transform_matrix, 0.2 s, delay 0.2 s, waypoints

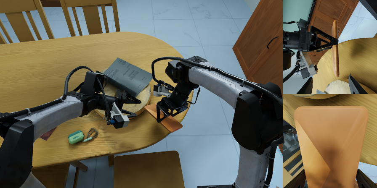R 300 -93 89, -33 37 -87, 46 -74 -48, 82. L 318 29 139, -4 -92 -38, -43 36 -83, 58. Camera 8 18 709, 55 -2 -83, -4 -100 0
right matrix: 0.825 0.462 -0.326 0.300 0.561 -0.743 0.366 -0.093 -0.073 -0.485 -0.872 0.089; gripper: 0.082
left matrix: -0.900 -0.435 -0.039 0.318 -0.133 0.357 -0.924 0.029 0.416 -0.827 -0.379 0.139; gripper: 0.058

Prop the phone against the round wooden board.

right matrix: 0.798 0.514 -0.314 0.296 0.602 -0.662 0.446 -0.073 0.021 -0.546 -0.838 0.119; gripper: 0.040
left matrix: -0.899 -0.436 -0.031 0.318 -0.140 0.353 -0.925 0.028 0.415 -0.827 -0.379 0.139; gripper: 0.057
